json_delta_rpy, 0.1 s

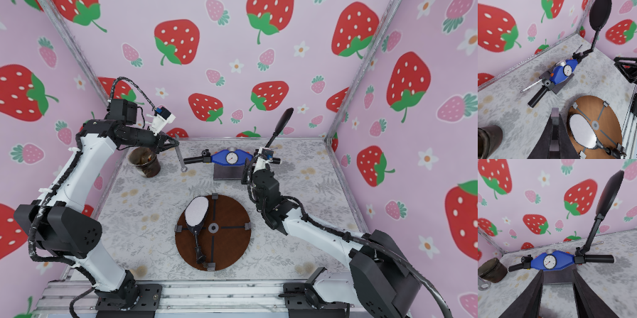R 386 -109 252, 98 14 -16, 9 -95 -29, 40. L 439 173 299, 43 -64 -64, -71 -67 20, 7. Camera -51 -57 802, 63 0 -77, -1 -100 0

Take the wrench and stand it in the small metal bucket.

{"right": {"position": {"x": 8.3, "y": -6.2, "z": -1.4}, "rotation": {"roll": 0.7, "pitch": 2.1, "yaw": -1.2}}, "left": {"position": {"x": 5.4, "y": 12.5, "z": -2.7}, "rotation": {"roll": 1.4, "pitch": -1.4, "yaw": 1.1}, "grip": 0.00}}
